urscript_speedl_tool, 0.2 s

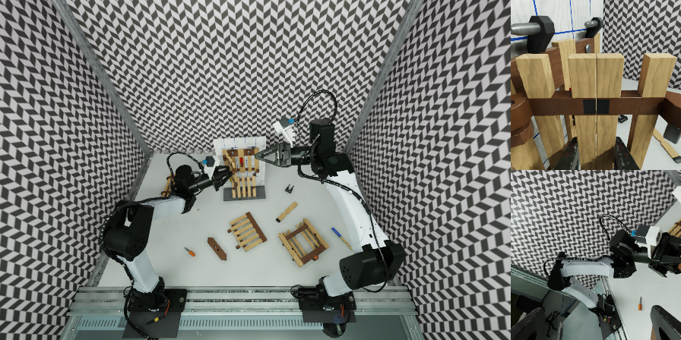R 12 462 430, -99 14 9, 16 77 62, 83. L -111 664 543, 88 1 48, 48 0 -88, 25. Camera 887, -1 77 63, 100 1 0

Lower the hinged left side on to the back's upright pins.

speedl(in_tool([0.000, 0.000, 0.000, 0.00, 0.00, 0.00]), a=5) # right
rq_move(24) # right
speedl(in_tool([0.000, -0.001, -0.002, 0.00, -0.03, 0.00]), a=5) # left
rq_move(255) # left
